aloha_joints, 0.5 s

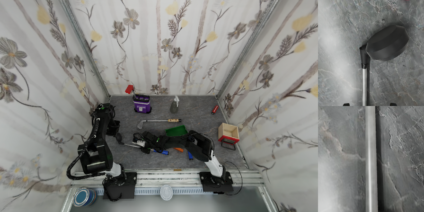R joints 65 126 81 -5 -9 -10, 202 193 16, 11 62 -78, 98 -19 -2, 11. L joints 12 88 73 -75 1 -68, 251 359 148, 0 -1 -100, 98 -20 0, 34. Camera -112 73 897, 63 -2 -78, -1 -100 1
[0.206, 1.530, 1.275, -1.309, 0.026, -1.181, 0.35, 1.130, 2.202, 1.407, -0.091, -0.161, -0.173, 0.11]

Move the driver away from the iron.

[0.206, 1.530, 1.275, -1.309, 0.026, -1.181, 0.36, 1.128, 2.207, 1.408, -0.049, -0.141, -0.174, 0.00]
